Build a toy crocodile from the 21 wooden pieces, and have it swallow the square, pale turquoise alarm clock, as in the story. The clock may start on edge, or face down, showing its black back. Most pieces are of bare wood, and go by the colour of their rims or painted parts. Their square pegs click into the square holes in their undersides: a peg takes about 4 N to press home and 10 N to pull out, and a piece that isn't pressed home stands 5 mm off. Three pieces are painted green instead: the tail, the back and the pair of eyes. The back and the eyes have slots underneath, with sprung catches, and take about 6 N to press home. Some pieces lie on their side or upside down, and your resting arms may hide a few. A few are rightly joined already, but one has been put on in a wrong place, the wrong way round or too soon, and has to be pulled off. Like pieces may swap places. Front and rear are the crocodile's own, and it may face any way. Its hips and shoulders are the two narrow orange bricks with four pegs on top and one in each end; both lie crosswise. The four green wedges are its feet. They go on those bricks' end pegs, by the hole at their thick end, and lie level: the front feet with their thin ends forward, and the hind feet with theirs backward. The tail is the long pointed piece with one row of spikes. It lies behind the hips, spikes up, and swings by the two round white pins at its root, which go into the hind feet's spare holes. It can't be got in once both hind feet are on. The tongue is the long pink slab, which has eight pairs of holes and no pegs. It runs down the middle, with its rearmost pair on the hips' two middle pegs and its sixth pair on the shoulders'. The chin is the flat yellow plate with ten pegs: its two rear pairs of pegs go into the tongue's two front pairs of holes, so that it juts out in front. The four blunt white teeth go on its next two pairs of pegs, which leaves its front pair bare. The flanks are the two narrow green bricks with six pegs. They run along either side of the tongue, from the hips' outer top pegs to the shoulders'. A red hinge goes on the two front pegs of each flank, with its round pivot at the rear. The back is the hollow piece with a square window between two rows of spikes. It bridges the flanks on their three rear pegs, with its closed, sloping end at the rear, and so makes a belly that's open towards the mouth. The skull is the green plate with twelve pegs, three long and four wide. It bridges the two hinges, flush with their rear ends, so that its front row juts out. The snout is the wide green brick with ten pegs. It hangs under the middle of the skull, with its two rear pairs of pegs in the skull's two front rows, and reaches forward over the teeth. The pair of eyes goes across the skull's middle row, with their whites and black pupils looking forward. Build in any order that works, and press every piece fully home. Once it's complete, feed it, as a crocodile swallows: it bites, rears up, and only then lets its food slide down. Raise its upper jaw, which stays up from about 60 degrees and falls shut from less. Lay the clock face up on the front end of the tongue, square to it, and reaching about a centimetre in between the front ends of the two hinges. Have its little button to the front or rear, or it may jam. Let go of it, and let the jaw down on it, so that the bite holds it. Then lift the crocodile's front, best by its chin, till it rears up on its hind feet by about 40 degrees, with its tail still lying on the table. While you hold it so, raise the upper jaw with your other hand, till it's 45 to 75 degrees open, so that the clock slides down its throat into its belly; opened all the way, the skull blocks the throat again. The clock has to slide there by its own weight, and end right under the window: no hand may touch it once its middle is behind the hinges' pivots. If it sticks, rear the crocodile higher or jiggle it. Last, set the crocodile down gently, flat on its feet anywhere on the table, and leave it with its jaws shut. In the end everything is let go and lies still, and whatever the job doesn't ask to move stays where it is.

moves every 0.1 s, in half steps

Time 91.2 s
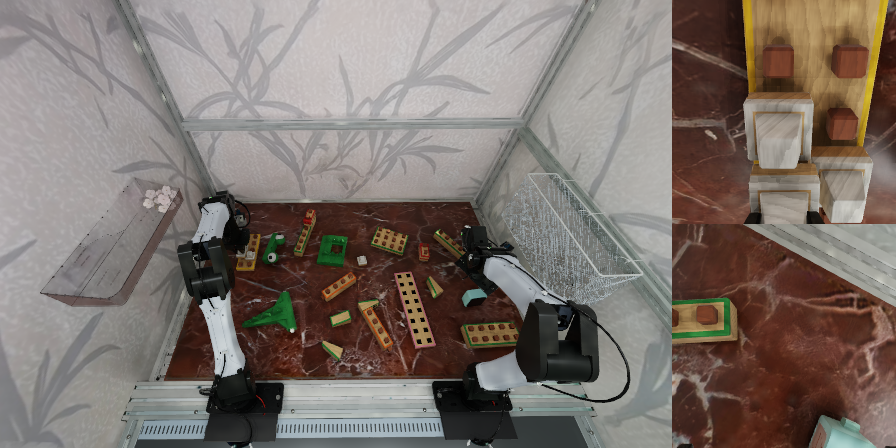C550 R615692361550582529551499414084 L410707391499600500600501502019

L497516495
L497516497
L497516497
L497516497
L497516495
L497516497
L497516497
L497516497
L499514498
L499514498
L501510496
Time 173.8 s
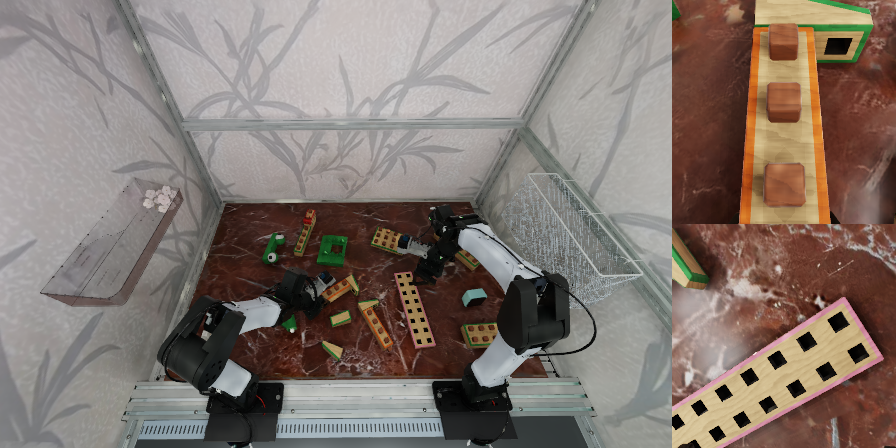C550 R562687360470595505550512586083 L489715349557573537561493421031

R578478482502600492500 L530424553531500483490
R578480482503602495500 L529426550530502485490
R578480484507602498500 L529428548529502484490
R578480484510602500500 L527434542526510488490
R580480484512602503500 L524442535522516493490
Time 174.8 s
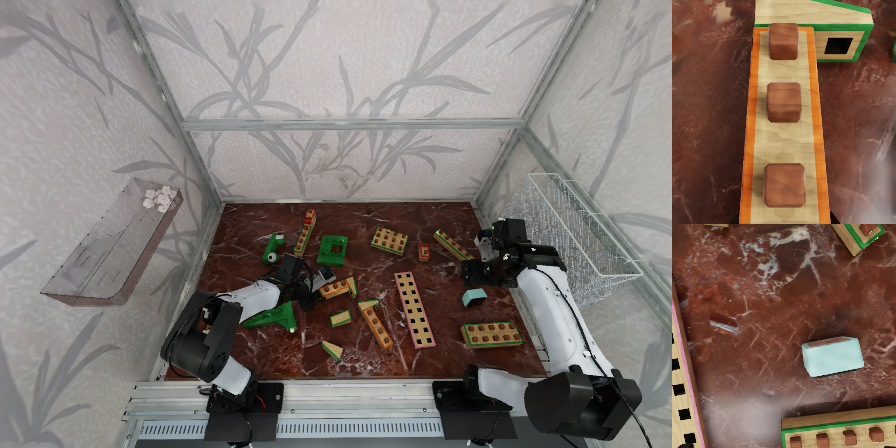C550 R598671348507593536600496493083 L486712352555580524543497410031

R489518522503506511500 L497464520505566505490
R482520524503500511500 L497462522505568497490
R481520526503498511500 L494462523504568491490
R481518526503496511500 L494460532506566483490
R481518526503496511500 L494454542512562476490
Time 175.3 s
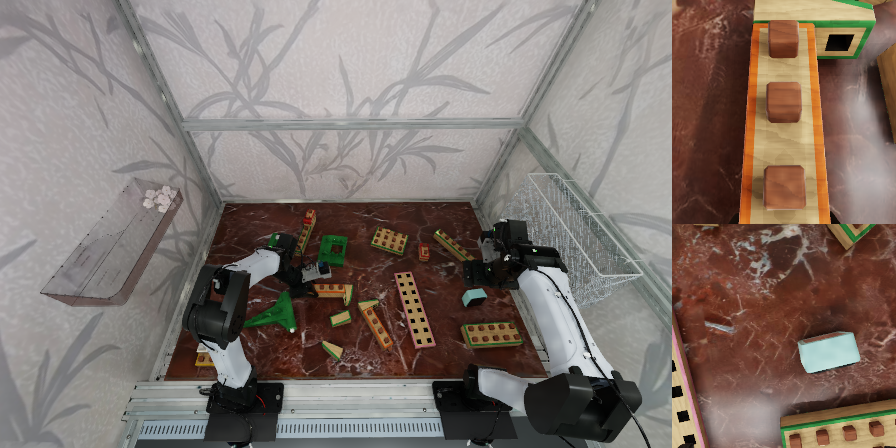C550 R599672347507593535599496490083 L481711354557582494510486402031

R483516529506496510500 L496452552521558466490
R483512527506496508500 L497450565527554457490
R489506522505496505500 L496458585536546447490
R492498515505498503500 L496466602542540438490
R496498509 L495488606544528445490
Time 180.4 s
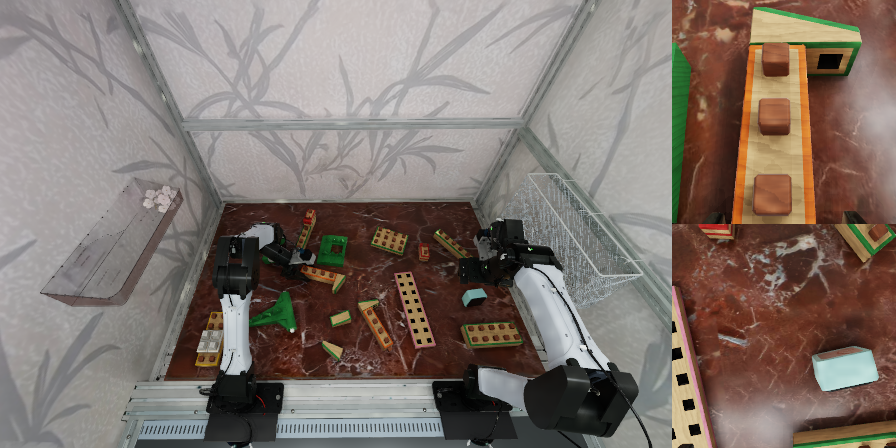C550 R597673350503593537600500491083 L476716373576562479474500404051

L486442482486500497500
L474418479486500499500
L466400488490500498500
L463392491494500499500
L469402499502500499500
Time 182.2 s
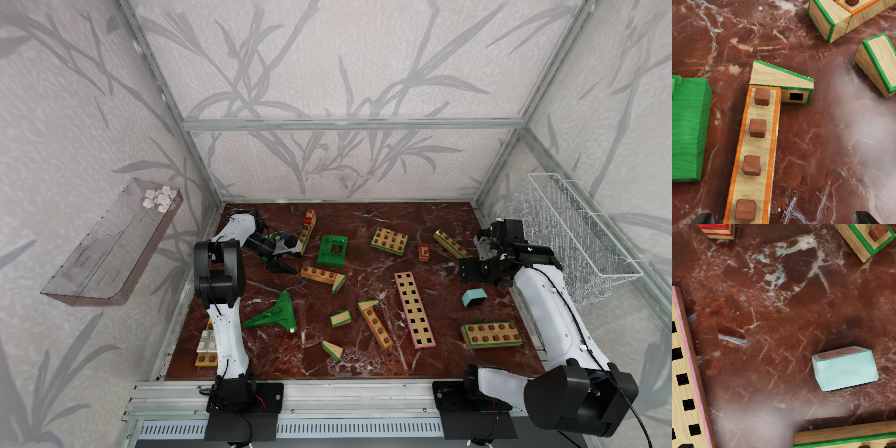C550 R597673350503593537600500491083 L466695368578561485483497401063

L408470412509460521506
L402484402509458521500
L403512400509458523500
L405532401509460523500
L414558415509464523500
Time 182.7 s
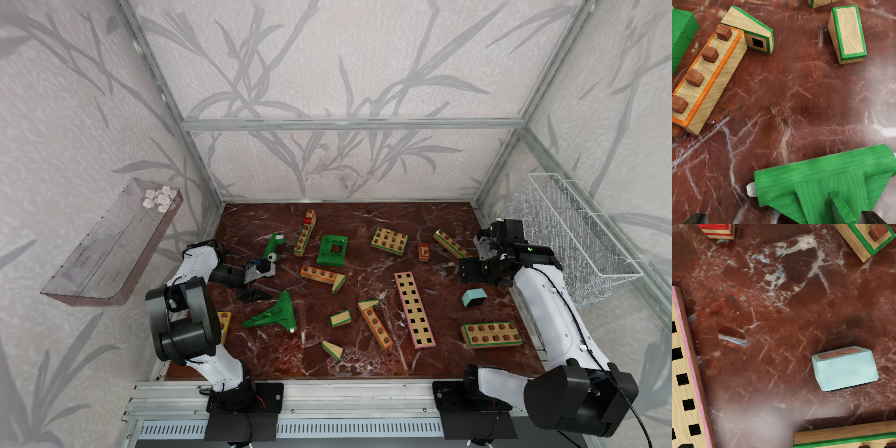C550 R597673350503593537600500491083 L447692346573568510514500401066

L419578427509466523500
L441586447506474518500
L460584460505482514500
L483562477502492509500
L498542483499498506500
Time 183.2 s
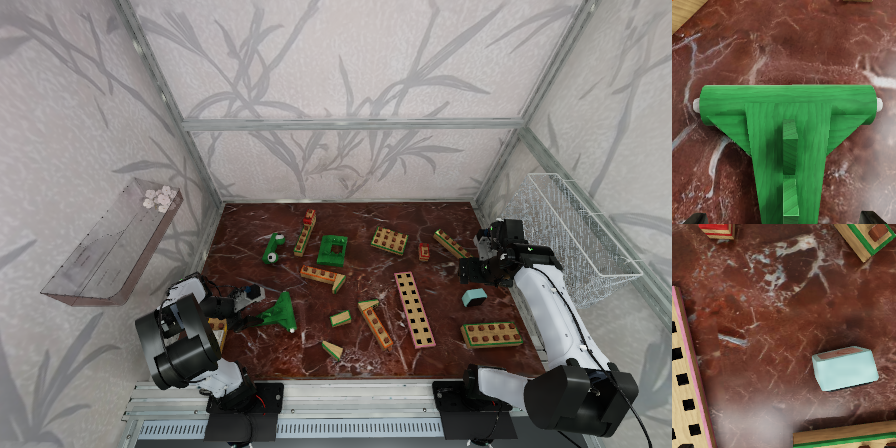C550 R597673350503593537600500491083 L440705335568571521530499405066

L499524494501500506500
L498518493
L498514493
L498512493
L498512493
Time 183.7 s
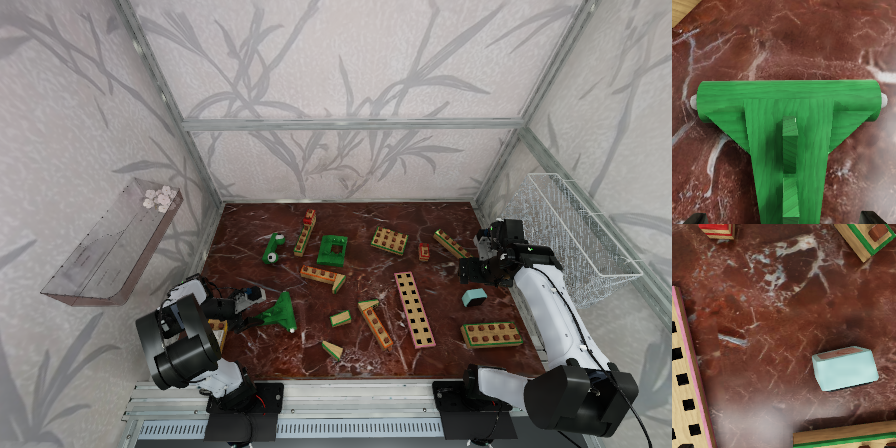C550 R597673350503593537600500491083 L440706335567571522530500405066

L498512493
L497510495
L499506498
hold
hold
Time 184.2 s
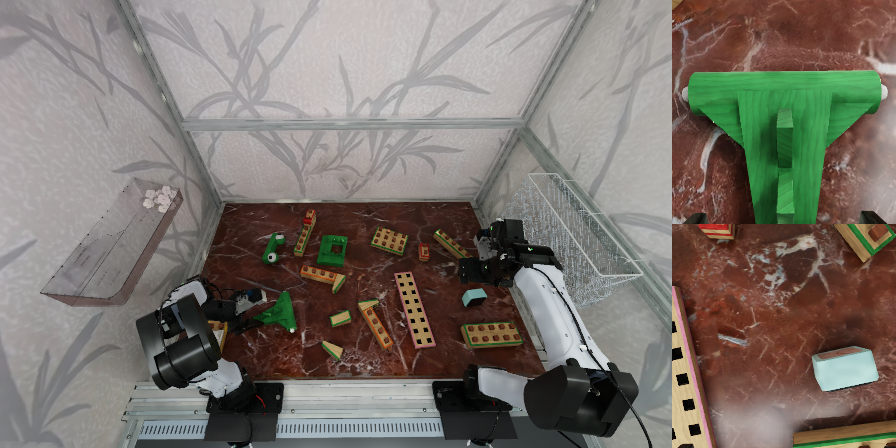C550 R597673350503593537600500491083 L440707334566572521530500405066

hold
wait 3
L500510508504500501500
L497522520507498504500
L503536521507498504500
L511546521505498503500
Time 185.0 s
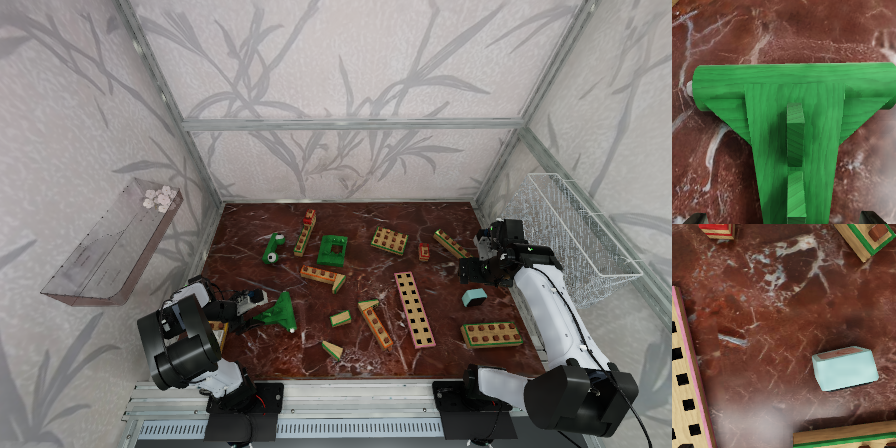C550 R597673350503593537600500491083 L440710335564573523531503405066

L517548514500500500500
L516544510
L513532505499500498500
L515526499497500495500
L510516500
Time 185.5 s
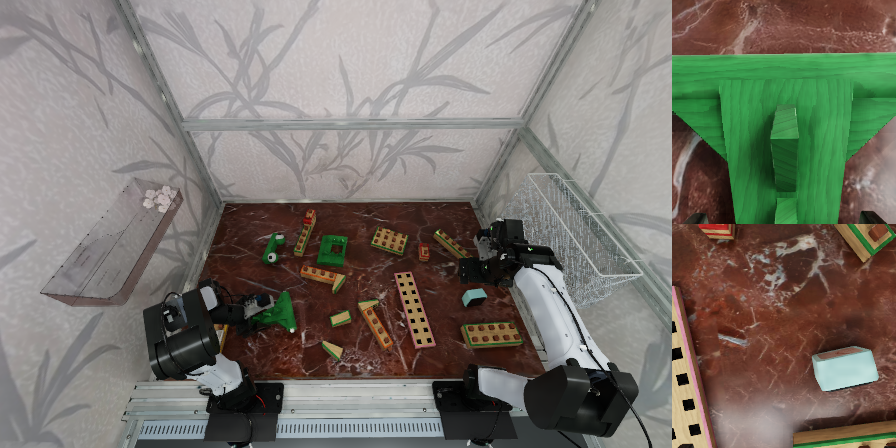C550 R597673350503593537600500491083 L443717335564574522531502405066

L508510502
L505504503
L506502501
L506502501
L506502499
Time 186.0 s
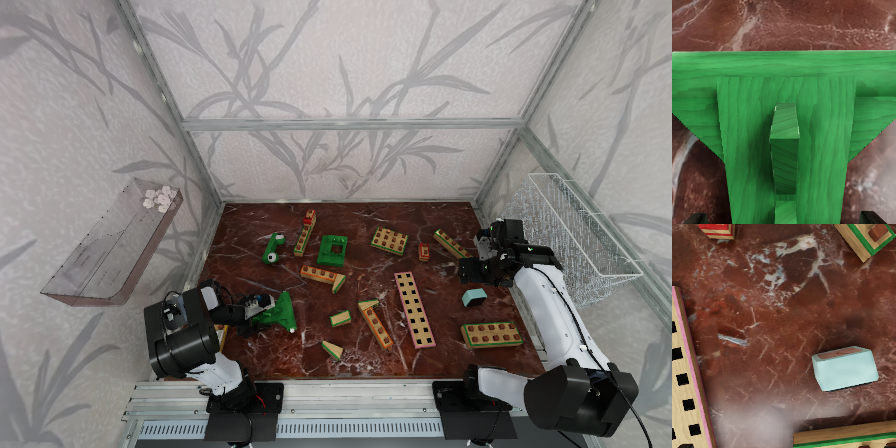C550 R597673350503593537600500491083 L443718335564574522531501405066

L506502501
L506500501
L503498503
L501498502
hold
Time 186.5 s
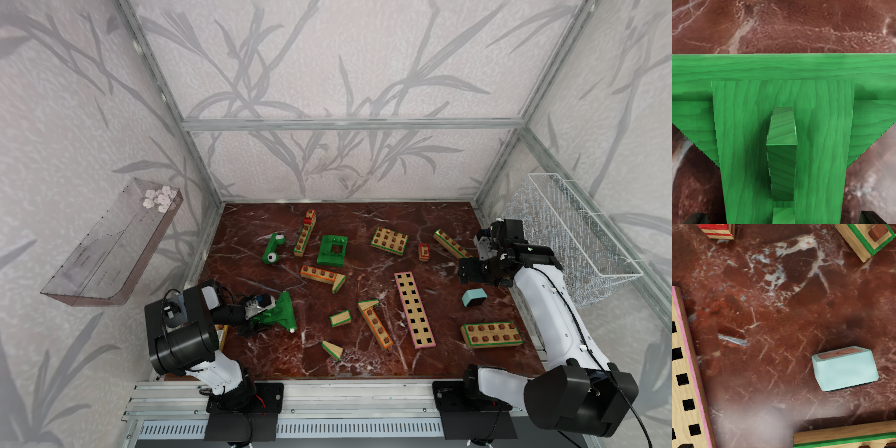C550 R597673350503593537600500491083 L444718335565573521531500405066

L500498500500500500460
L500498502500500500460
L500500500500500500460
L500500500500500500460
L500500500500500500460
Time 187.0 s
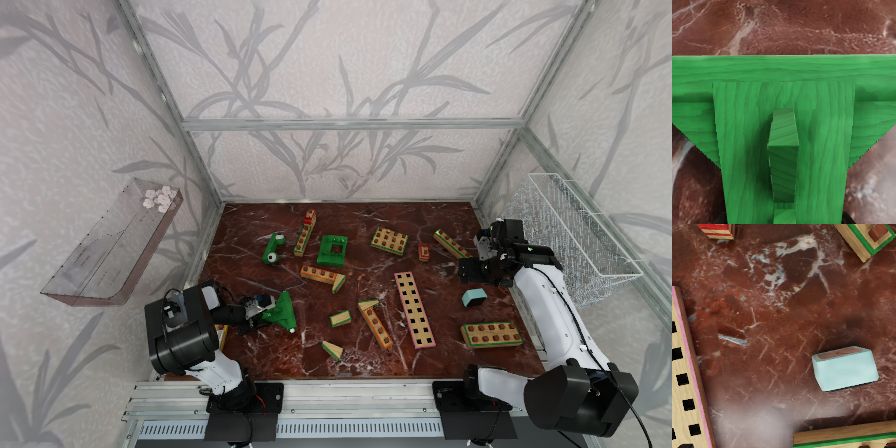C550 R597673350503593537600500491083 L444718335565573521531500405043

L500498500500500500460
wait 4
R481502512506492501500 L500490500
R461502524512482503500 L500480500
R420512534519466507500 L504462501494498501490
R390524537522452510500 L507444504491494504490
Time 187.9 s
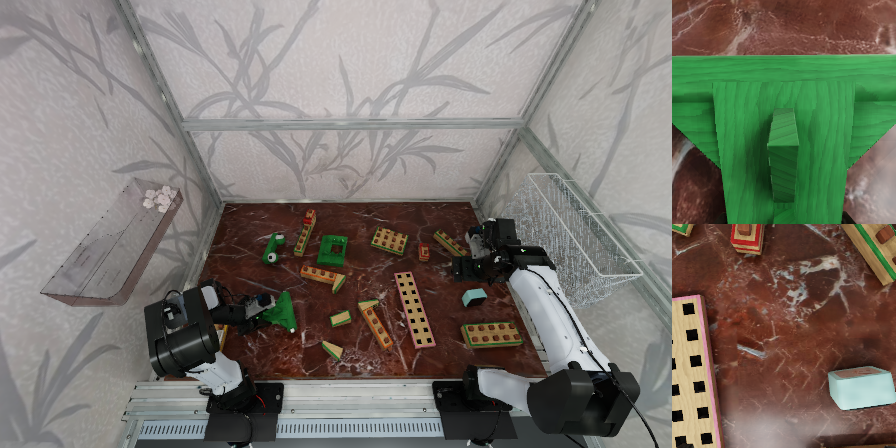C550 R590673353498590543600501502083 L444716335566573520531499405043

R360536534522440511500 L511446513480480516490
R349536537523434514500 L515460516469468525490
R343536538523432514500 L513480522463452534490
R341538537523430514500 L505494532465440543490
R338544533521428513500 L502496544477430544490
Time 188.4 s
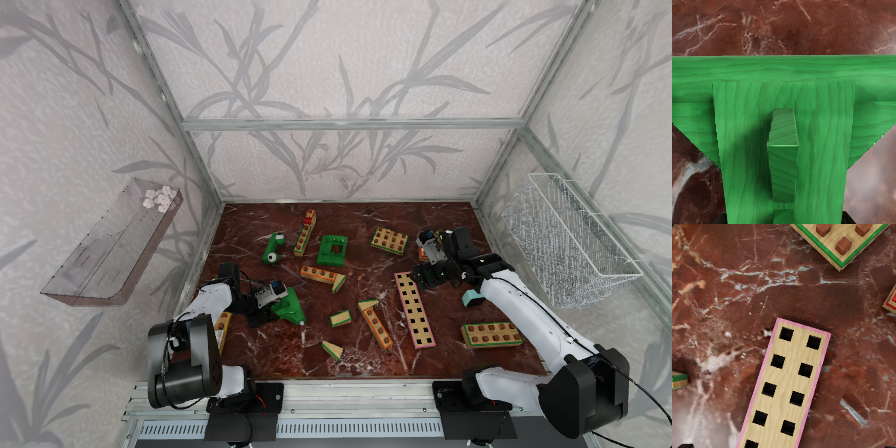C550 R559679358472584547589504545083 L451710336550586514545489411043

R339546529521428513500 L500490558494426544490
R339544527523428514500 L504482567510422535490
R338544522523426516500 L508478570522420528490
R341548519523426516500 L512478569533418516490
R342548515520426517500 L516474570539416507490
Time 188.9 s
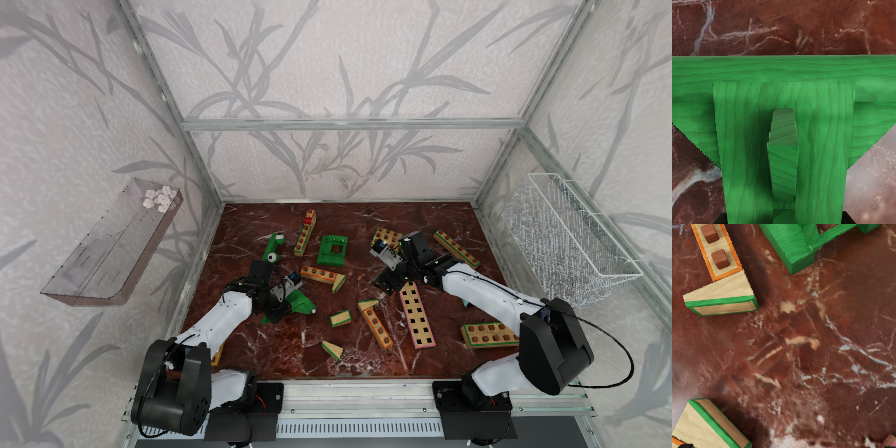C550 R529690360448578536560503580083 L458710340525593526574499433043

R348542517520430517500 L521466575549414493490
R349532521520434519500 L525456582558414483490
R373532523516448518500 L530452579560420471490
R399540519511460513500 L536448579562426466490
R440542508504476507500 L540456573555444468490
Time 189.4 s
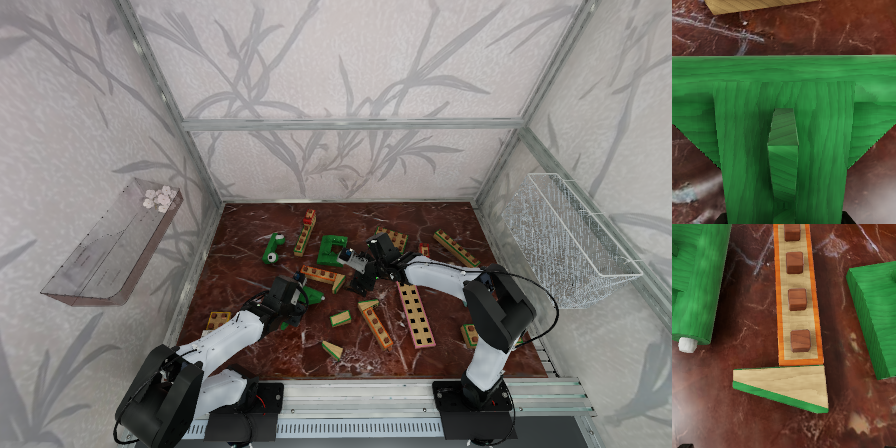C550 R505699363434572522532500595083 L466712342517585549593502464043

R467540500499488504500 L541464570548460473490
R484526496497494503500 L532480565537476482490
R488516497497494503500 L523492557529486491490
R493516496497496503500 L514494553526490496490
R493516496495496503500 L509492547525492498490
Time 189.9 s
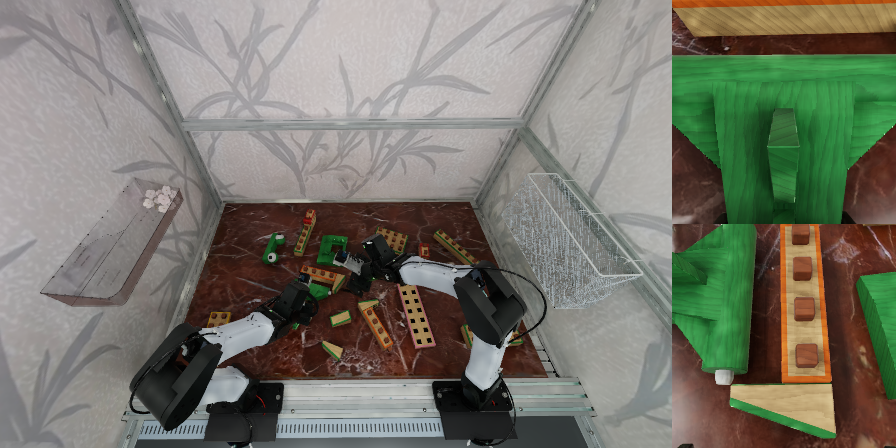C550 R503701364433572521530499596083 L472716346518581556596499471043

R493516494495496503500 L501492537521492499490
R493518494496496501500 L497496528515492499490
R495516495 L494494523512492501490
R497510495 L493494519512494501490
R497502497 L493492519512494501490
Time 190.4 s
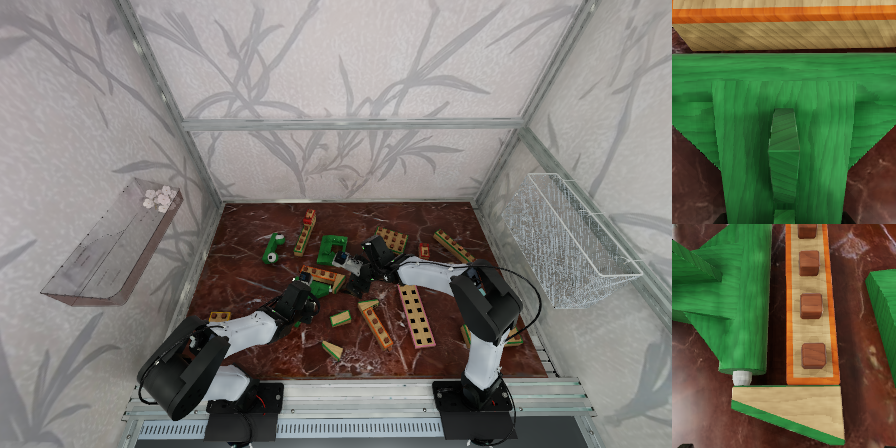C550 R503703363433572519528501596083 L472717348518579558596500472043

L492492517510494500490
L492492517510494500490
L492492517510494500490
L494492515510494502490
L497490514508494502490
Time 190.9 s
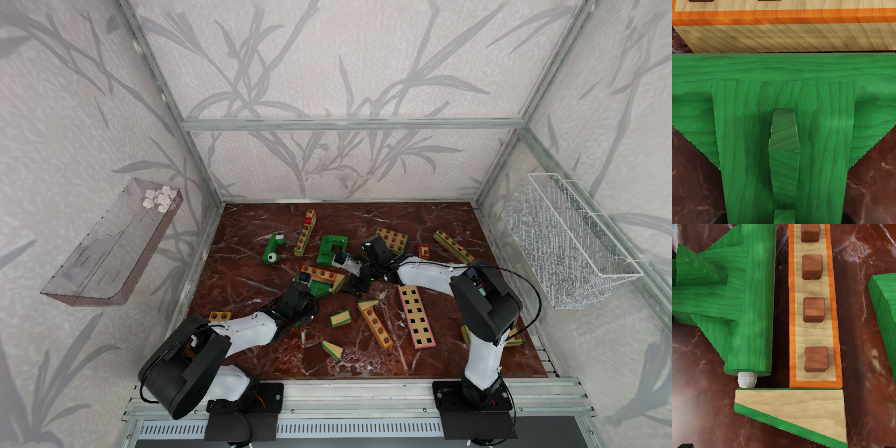C550 R502703363432571519528501596083 L472717349517578559596500472043

L495490513508496502490
L495490511506496501490
L498490510506496499490
L502490509
L502492507
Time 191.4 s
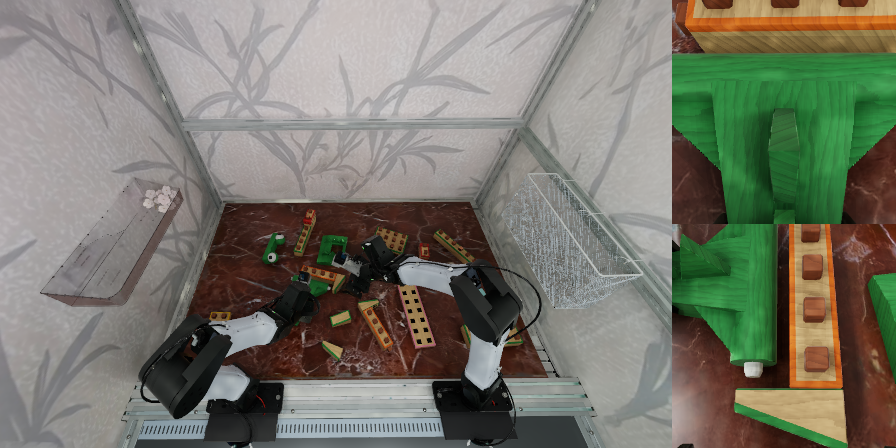C550 R502703363432571519528501596083 L471717349515578561597502474043

L503492505
L505494503
L504496501
L504496501
L502498500
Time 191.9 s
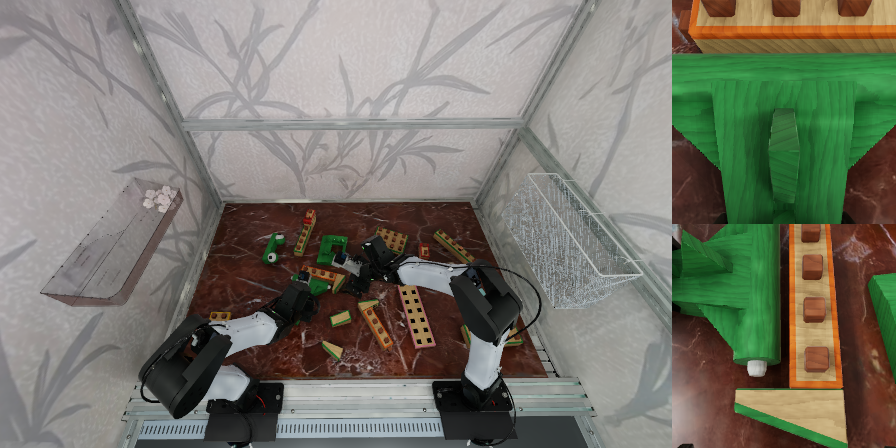C550 R502703363432571519528501596083 L471716350515577562597501475043

hold
R495508505501500502500
R489514512503500503500
R482528514
R478536513
R479536511
R481530512
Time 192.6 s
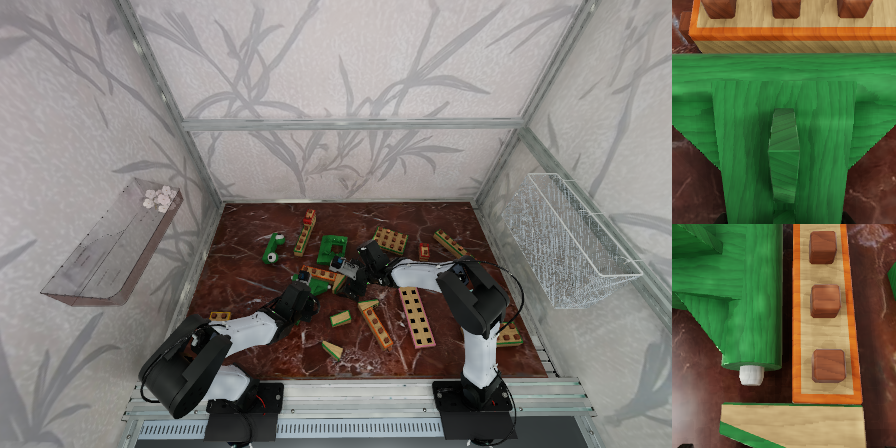C550 R500711363432572517526501596083 L471716350515577562597501475043

R487522509503502503500
R492520506502502500500
R497512505
R499508504
R499502506
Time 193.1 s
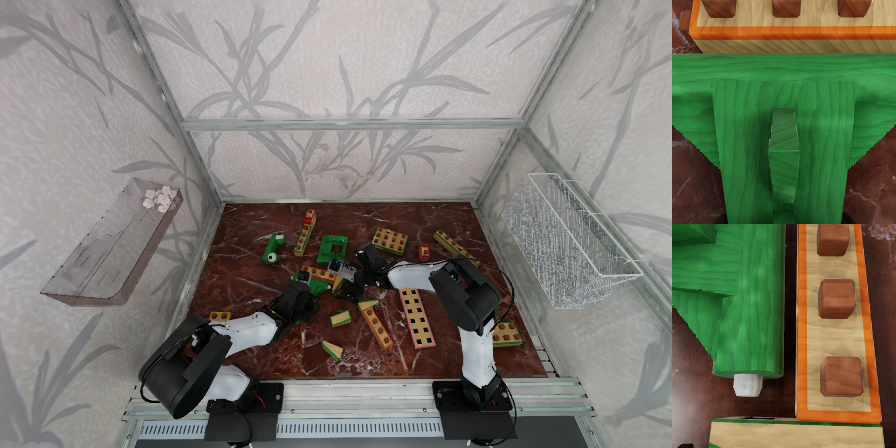C550 R498714363432572517525501597083 L471716350515577562597501475043

R501500506
R501500506
R501500506
R501500506
R501502504
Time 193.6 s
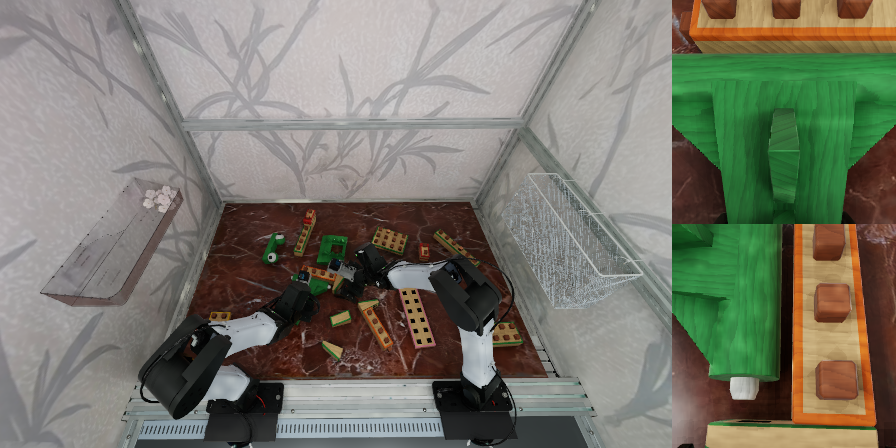C550 R498714364432571518526500597083 L471716350515577562597501475043

hold
R501500502498502500460
R500500500498500500460
R500500500498500500460
R500500500498500500460
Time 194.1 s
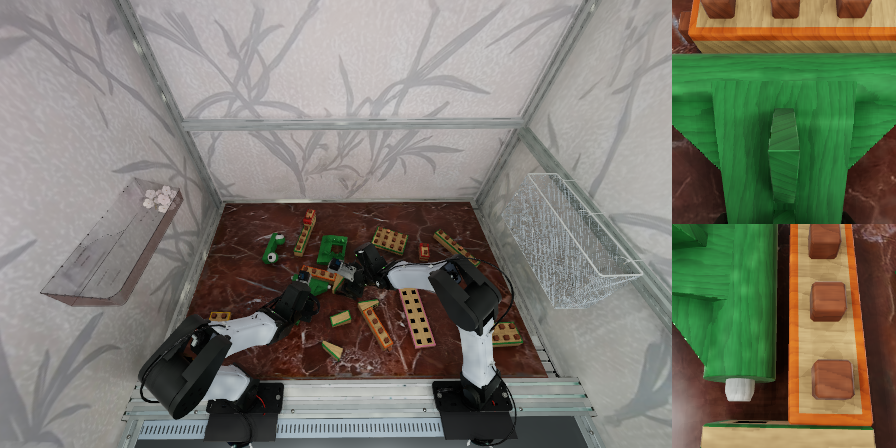C550 R498714364432571518527500596062 L471716350515577562597501475043

R500500500498500500460
R500500500500500500460
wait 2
R508512494495500497490
R515524487492502492490
R515522487492502492490
R515522487492502492490
R515522487492502492490
R515522489492502492490
R515522487492502492490
R515522487494502492490
R515522489494502492490
R513522489494502492490
R513520489493502494490
R513520489493500494490
R511518488493500494490
R511518488495500495490
R509518488495500495490
R511518488495500495490
R511518490495500495490
R511518490495500495490
R511518490495500495490
R511518488495500495490
R511518490495500495490
R511518488495500495490
R509518488495500495490 L502500500498500501490
R511518488495500495490 L503502503
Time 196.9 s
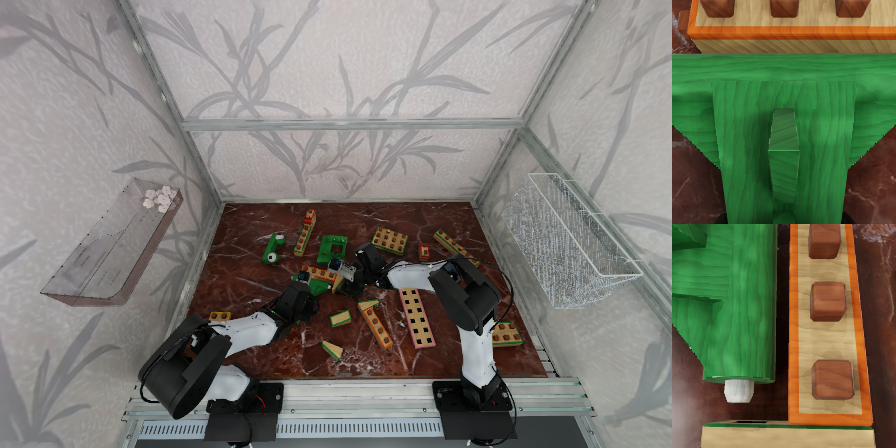C550 R498714364432571518527501596062 L471716350516577562597501474043

R511518490493500494490 L505502503
R511516490493500494490 L509502506
R511516490495500495490 L507502506
R509516488495500495490 L506502508
R509518488493500494490 L504500507
R509518488493500494490 L504498507
R511518490493500494490 L504498507
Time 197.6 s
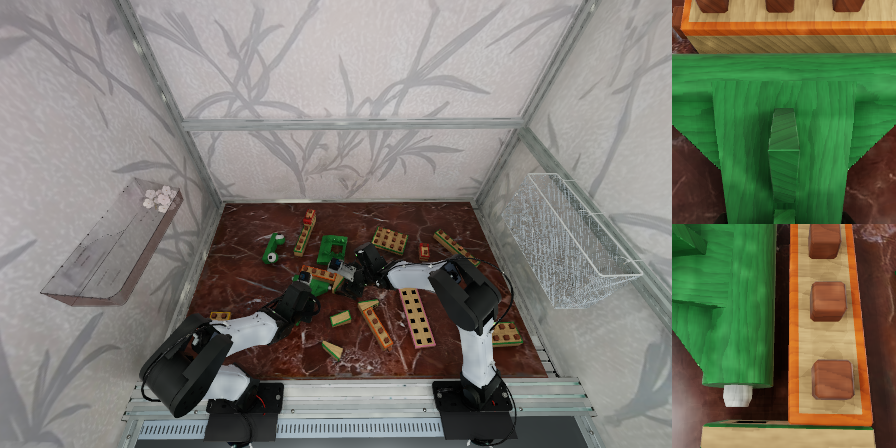C550 R498714364432571518527501596062 L472717350516577562597501474043

R511518490493500494490 L504498507
R511518490493500494490 L504500507
R509516488495500495490
R509516488495500495490
R509516488493500494490
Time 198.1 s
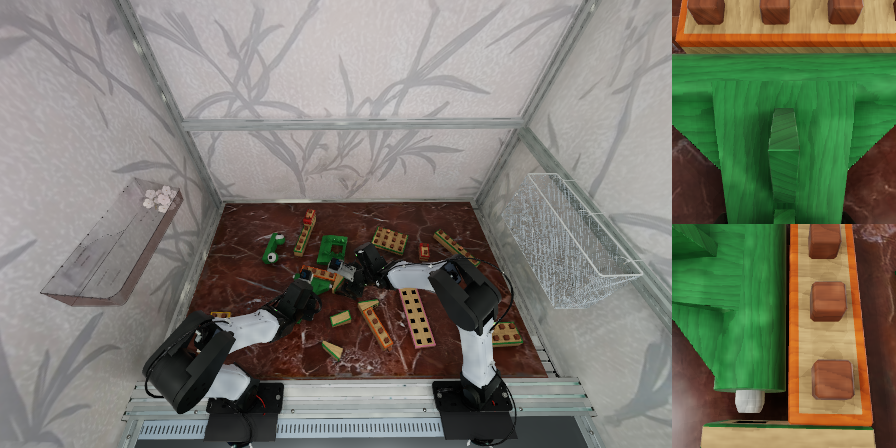C550 R498714364432571518527501596062 L473716351516577562597501474043

R511518490493500494490
R511518490493500494490
R509516488493500494490
R509518488493500494490
R511520488493500494490 L501500502
R514524491494502492490 L503500505
R513524489494502492490 L503504505
R513524489494502492490 L501506504498500500490
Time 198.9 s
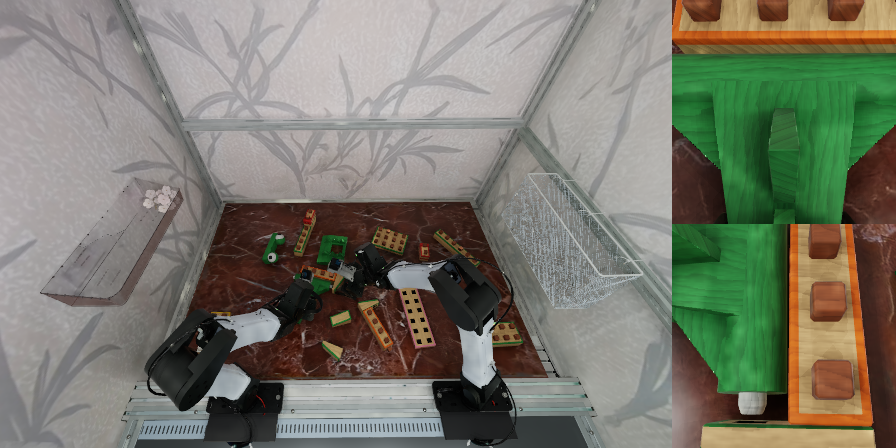C550 R498714364432571518527501596062 L473717351515578561597501474043

R513524489494502492490 L504504501
R514524491494502492490 L506502499
R514524491494502492490 L513502499
R514524491494502492490 L517500498499502498490
R513524489494502492490 L519500496
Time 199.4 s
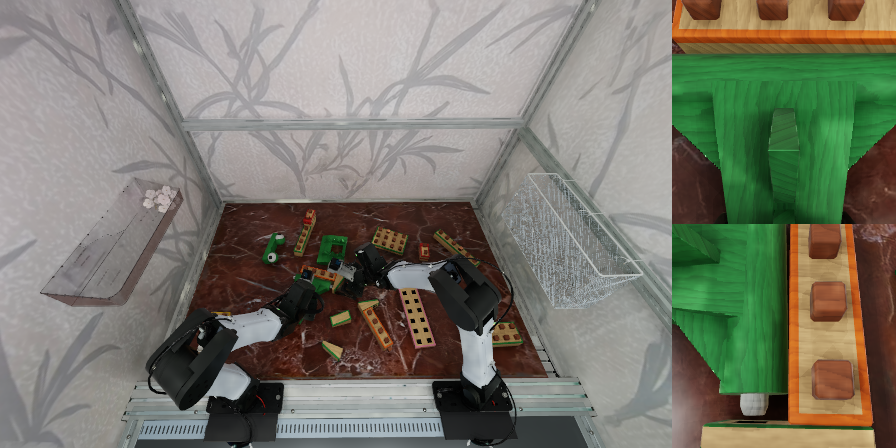C550 R498714364432571518527501596062 L473717351514578561597502476043

R513524489494502492490 L521500497499506496490
R513524489494502492490 L521498499499506496490
R515524489494502492490 L518494500499506496490
R514524491494502492490 L518494500499508496490
R515524489494502492490 L518492500499508494490
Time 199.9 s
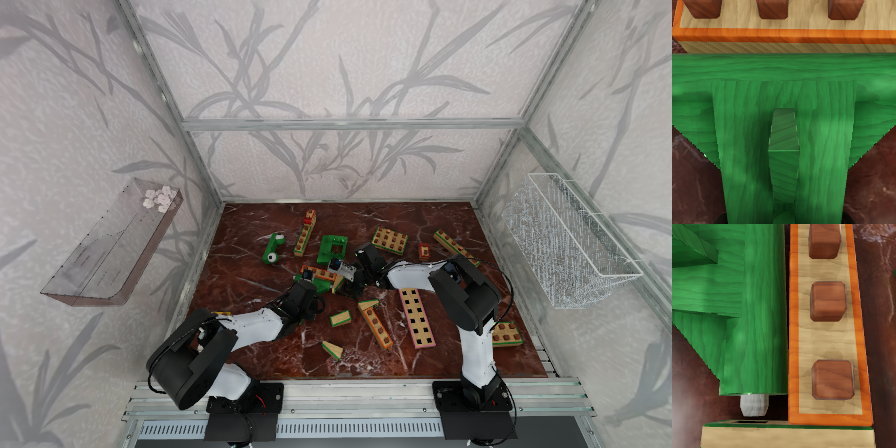C550 R498714364432571518527501596062 L473717351512578561597503477043

R513524489494502492490 L518496500501508494490
R513524489494502492490 L518500500501508494490
R523540481489502487490 L528498496500510492490
R533558473484504480490 L536498494500514490490
R546574462478504474490 L549496493499520485490
R559592451473506467490 L562492490498526483490
R572610441466506461490 L569488488499530479490
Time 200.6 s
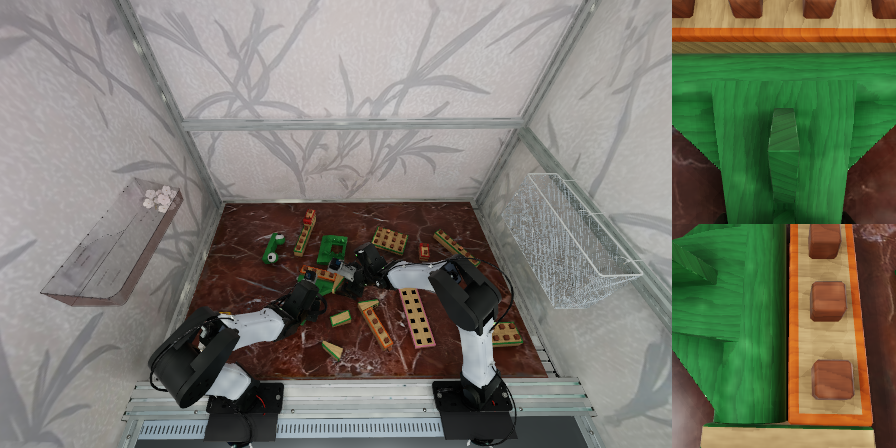C550 R498714364432571518527501596062 L476717350515578560597501474043

R583626430462506454490 L569484488501530480490
R580620433463506456490 L566484489501530480490
R579620431463506456490 L566484489501530480490
R579620431463506456490 L566484489501530480490
R579620431463506456490 L566484489501530480490
R559592451473506467490 L547488495501520486490
R539564468481504477490 L525494498502512492490
R523540481489502485490 L511504507510510492490
R510516494495502495490 L496514516518508492490
R513522491494502492490 L497512514516508492490
R513524491494502492490 L499508512512506493490
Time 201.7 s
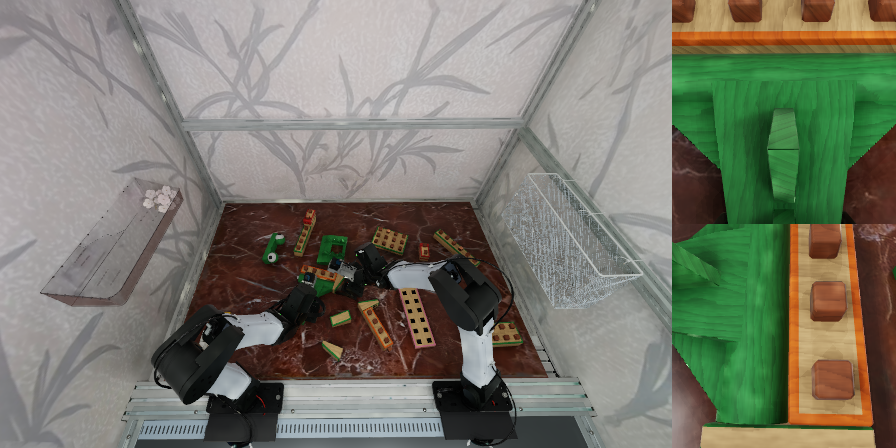C550 R498714365432571519527501596063 L476718351518574565596500472043

R513524489494502492490 L499504506505506497490
R511524488494500492490 L496502501
R511524488494500492490 L496502501
R511524488494500492490 L496504501
R511524488494500492490 L496502501
R511524488494500492490 L496504501
R511524488494500492490 L496504501
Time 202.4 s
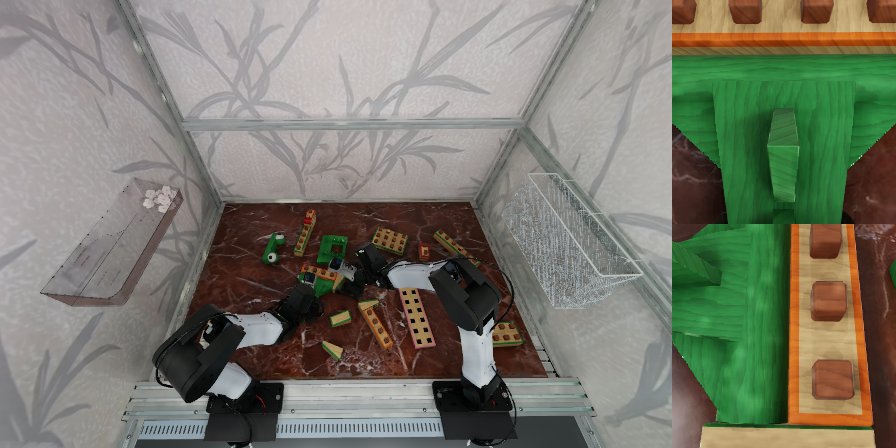C550 R499714365433571519528501596063 L476718352520573565596500471043

R511524488494500492490 L496502499
R511524488494500492490 L496504499
R512524486494500492490 L497504497
R512524486494500492490 L499504498
R511524488494500492490 L499504498
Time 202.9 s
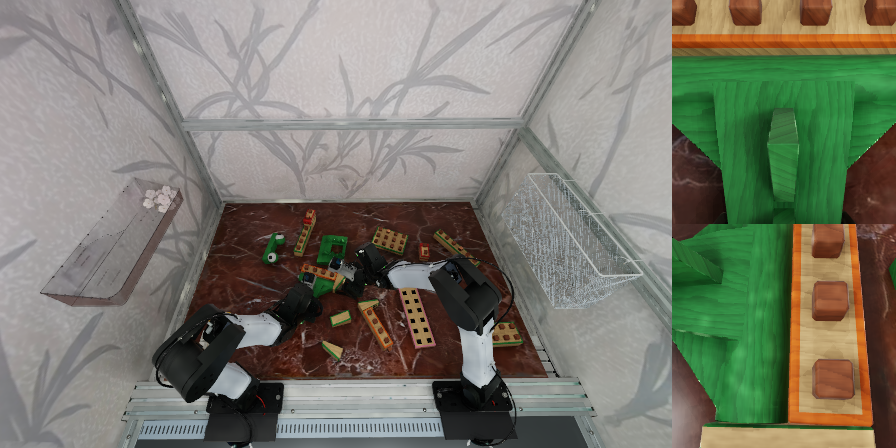C550 R499714365433571519528501596063 L476718352521572566595499470043

R512524486494500492490 L499504498
R512524486494500492490 L499504498
R511524488494500492490 L499504498
R505510495497500497490 L499504498
R497494503501500502490 L499502498
R498496501502500500522 L499502498
R498496501502500500522 L499502498
R500496502502500500520 L499502498
R491484512507500506500 L497502497
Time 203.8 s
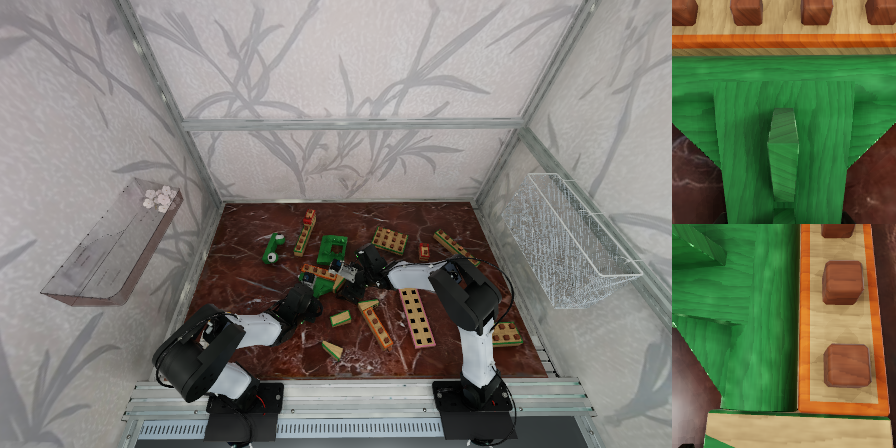C550 R500716363434573517528502596083 L476718352521572566595500470043

R491484512507500506500 L497502497
R489484512507500506500 L497502497
R489484512507500506500 L499502498
R491484512507500506500 L499502498
R496476509505500505500 L497502497
R501468506 L497502497
R523452497498506500500 L497502497
R542436490495512495500 L499502498
R579418488492530492500 L500500500500500500490
R600406493494542492500 L503496503
R616394497498554493500 L503496505502500499522
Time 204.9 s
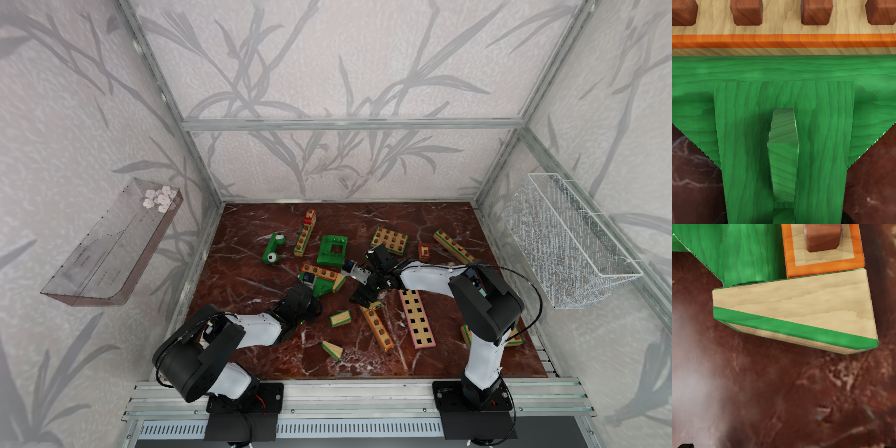C550 R515713358447583518544509590083 L476718352521572566595500470043

R621390501501560494500 L503496503502500499522
R624394497501560494500 L503496505502500499520
R625400493501560496500 L501496504
R625404493501560496500 L501496504
R624406489501558496500 L501496504
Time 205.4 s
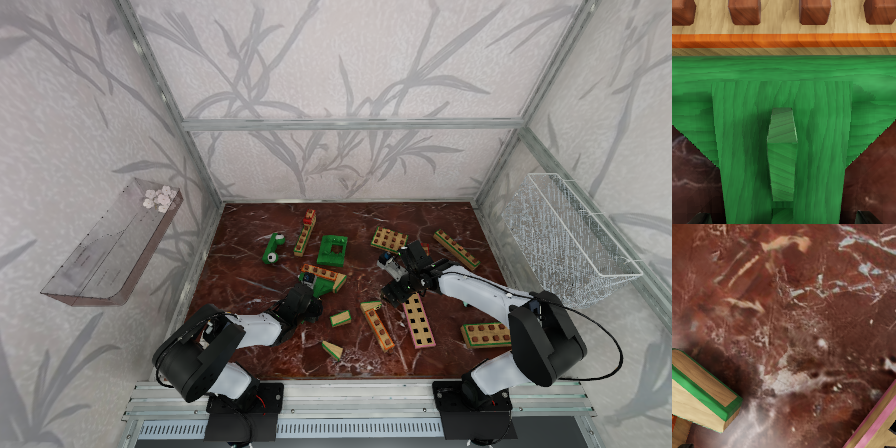C550 R543701354467590528576508564083 L476718352522572566595499469063

R622406488503556495500 L500482500500500500500
R622408488503556495500 L499468498498500501500
R622408488503554495500 L485446478485502511500
R623404493505554495500 L471432458472502520500
R619394502509554496500 L480412454474512522500
